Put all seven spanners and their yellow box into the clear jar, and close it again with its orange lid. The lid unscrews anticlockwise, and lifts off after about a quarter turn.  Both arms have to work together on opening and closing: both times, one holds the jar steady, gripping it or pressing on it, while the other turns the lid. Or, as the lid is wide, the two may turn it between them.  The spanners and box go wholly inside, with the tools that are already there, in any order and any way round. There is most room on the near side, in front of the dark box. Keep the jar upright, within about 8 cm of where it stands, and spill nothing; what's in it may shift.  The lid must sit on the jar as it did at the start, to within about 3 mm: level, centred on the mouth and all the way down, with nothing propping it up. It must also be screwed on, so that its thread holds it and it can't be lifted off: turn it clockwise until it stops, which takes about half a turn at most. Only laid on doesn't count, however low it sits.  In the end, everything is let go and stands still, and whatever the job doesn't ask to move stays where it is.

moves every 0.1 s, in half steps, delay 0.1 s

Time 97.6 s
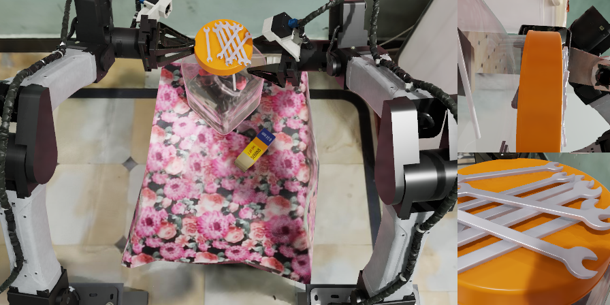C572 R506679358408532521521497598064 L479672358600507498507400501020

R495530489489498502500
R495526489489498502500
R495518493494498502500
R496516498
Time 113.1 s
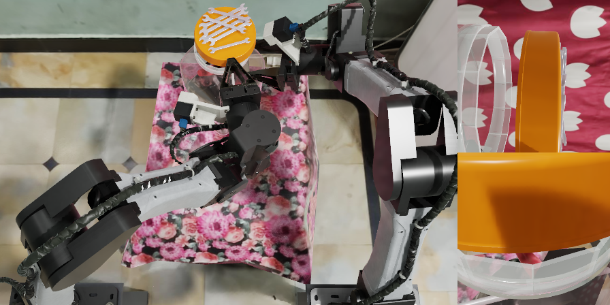C572 R505681356406528518518499598064 L496662344483506598499400506020

R517486486491500494500 L491506477
R531480481492500496500 L487504467501508502490
R543474475491500497500 L487492463503508498490
R562470474490502500500 L485488454503512498490
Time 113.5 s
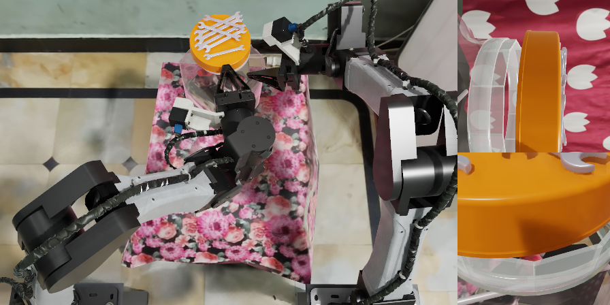C572 R506682356407533518518498598064 L492666341483507598501400507020

R572460474491502501500 L489484449503514498490
R571444476491510497485 L486488444503516498490
R570424486499518491485 L484490441503516498490
R555398477501534484476 L480496436503516498490
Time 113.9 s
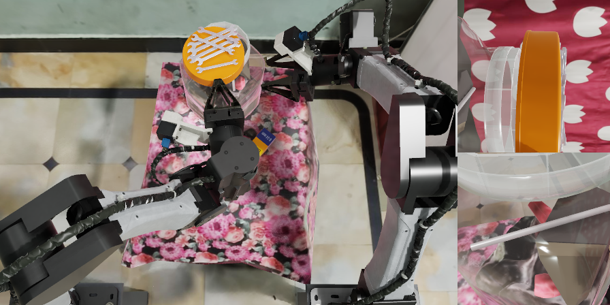C572 R515688351411542516523512597050 L489665333489506599501400506020

R537376462501546477483 L478496430503518498490
R514364447499556477487 L477496428503520498490
R497360446500560478495 L476496427503520498490
R480370439499562484500 L477496428503518498490
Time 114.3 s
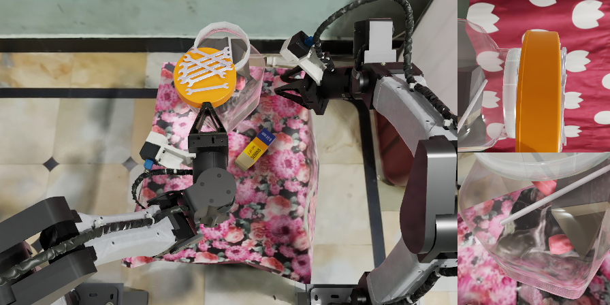C572 R517677339425559531545512588030 L484665322496505600502400505020

R480384436498564487500 L477498428503518498490
R482390439500570490500 L478500433503518501490
R486394441503574493500 L476502437503516501490
R477394443512578499500 L477502445503514501490
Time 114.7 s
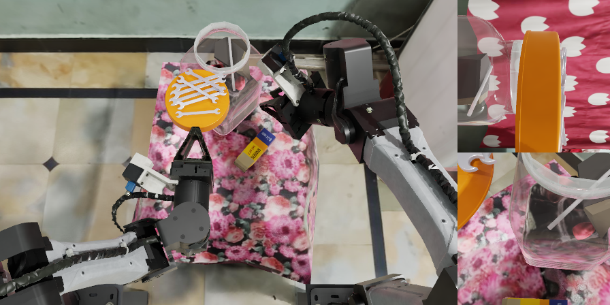C572 R509666325444569545567507574030 L479665311506504600501400504020

R474394445519582504500 L479502449501512502490
R466400451525574512500 L481502455501510502490
R464404462530568518500 L480504458501508502490
R469416476530558523500 L482508466499506503490
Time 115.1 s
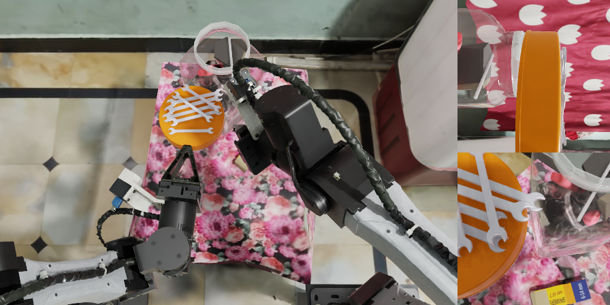C572 R498659311462569562583497555030 L477665303512503599500400503020

R468420481531548527500 L482510471501506504490
R469428487525532526500 L487508477
R466436489520518525500 L489508481
R478436503515512526500 L494508487
